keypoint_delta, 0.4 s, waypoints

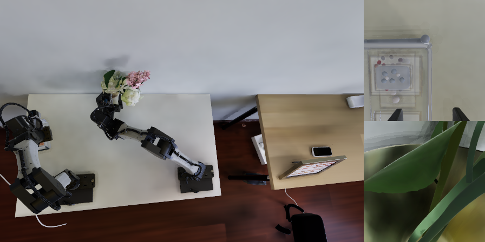R -156 1040 409, 7 11 99, 100 -2 -7, 76. L -459 1101 203, -9 93 35, 97 0 24, 46. Camera 1158, 19 95 25, 98 -19 0

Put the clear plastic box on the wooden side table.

R500500500504500500495500501 L500500500496500499505500501
